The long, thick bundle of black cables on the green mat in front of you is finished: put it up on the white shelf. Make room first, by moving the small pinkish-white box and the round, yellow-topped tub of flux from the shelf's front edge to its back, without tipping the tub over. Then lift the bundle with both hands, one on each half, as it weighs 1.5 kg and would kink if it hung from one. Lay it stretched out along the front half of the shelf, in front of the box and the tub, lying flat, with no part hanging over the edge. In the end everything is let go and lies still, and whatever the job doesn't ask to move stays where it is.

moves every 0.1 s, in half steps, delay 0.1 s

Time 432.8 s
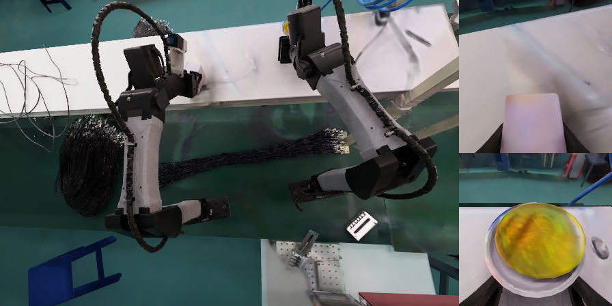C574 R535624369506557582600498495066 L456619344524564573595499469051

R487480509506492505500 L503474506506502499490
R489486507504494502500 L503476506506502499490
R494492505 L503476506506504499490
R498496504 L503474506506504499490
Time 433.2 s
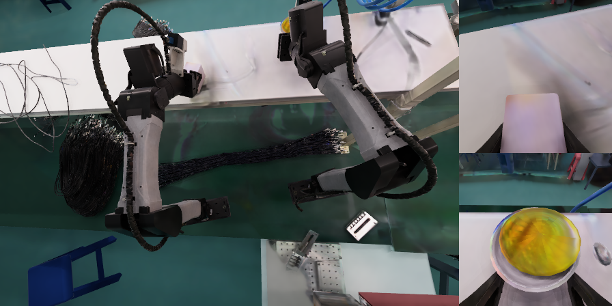C574 R534622370502555583600500498066 L456619344524564573595499469051

L505476506506504499490
L504482504506504499490
L504490502
L504496500
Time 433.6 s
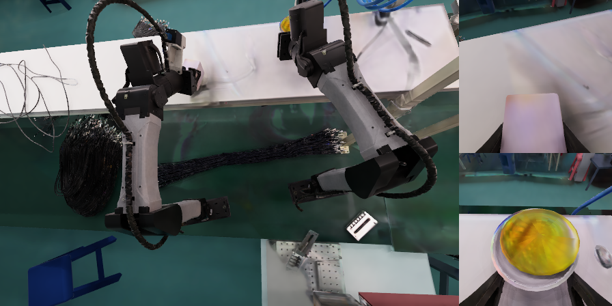C574 R533621370501555584600500499066 L456617345524563574595500469051

L506496501
L504496502
L502496502
L500496502
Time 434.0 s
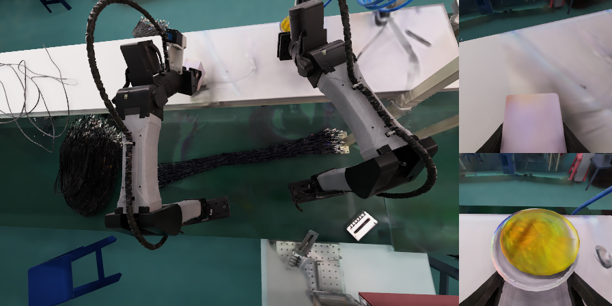C574 R533621370501555584600500499066 L456616345526562574594500467051

hold
hold
hold
R499498484 L500492518500498500490
R499496468502504502500 L499488532500496500490
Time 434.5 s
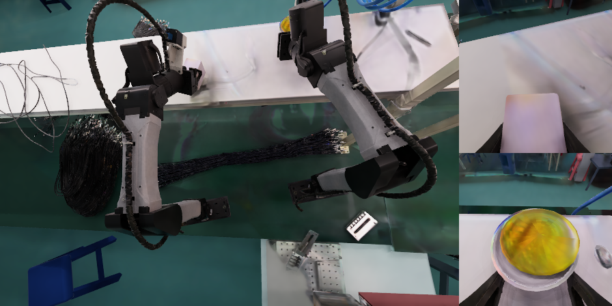C574 R533621370501555584600500499066 L457616345526562574594500467051

R499488440500502500528 L499488558500494500490
R505480414500502500528 L498496572496490500490
R505482416498500500515 L498504564494490499490
R511494415493496493500 L498512566492488501490
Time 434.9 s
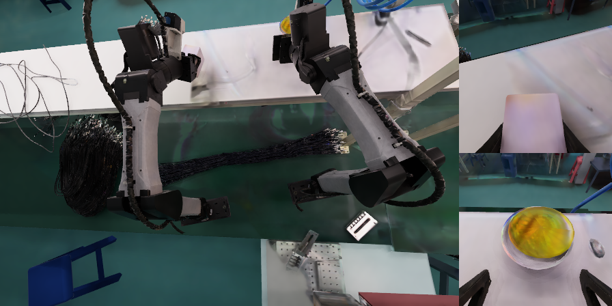C574 R533617364500552585600501500093 L457612355526559576594501467051

R515512417483492484500 L494520566490486501490
R513528417478488480500 L494518568492486501490
R514526405476482476500 L494528568492486501490
R513522395476478474500 L494534564492486499490
